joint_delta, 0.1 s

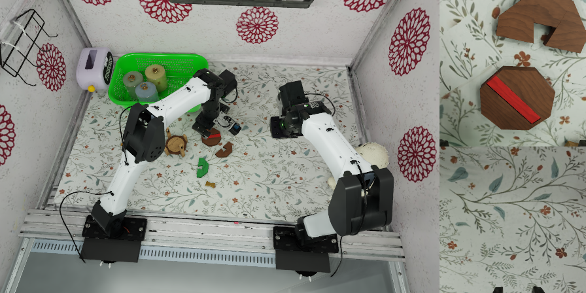R joints 16 84 65 -50 1 7, 318 -216 150, 38 7 -92, 16 -99 -1, 21. L joints -38 139 127 -79 0 82, 368 17 73, 1 0 -100, -87 50 -1, 93. Camera -164 -44 912, 48 3 -88, 6 -100 0

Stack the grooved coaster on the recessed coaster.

R500500500500500500501 L500500496502503501501
